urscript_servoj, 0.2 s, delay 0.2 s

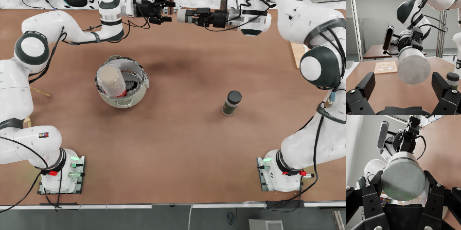R joints 10 21 13 -110 106 120 -63, 608 -77 339, 18 98 -8, 31 -14 -94, 62. L joints 11 67 -61 -73 -50 125 114, 641 -8 334, -19 -98 6, -98 19 -1, 88. Camera -223 -5 1148, 39 0 -92, 0 -100 0
servoj([0.1676, 0.3587, 0.2215, -1.9132, 1.8486, 2.0981, -1.1059]) # right
rq_move(77) # right
servoj([0.1980, 1.1706, -1.0707, -1.2711, -0.8657, 2.1767, 1.9967]) # left
rq_move(1) # left

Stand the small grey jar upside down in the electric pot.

servoj([0.1734, 0.4054, 0.2235, -1.8505, 1.8698, 2.1057, -1.1008]) # right
rq_move(192) # right
rq_move(0) # left
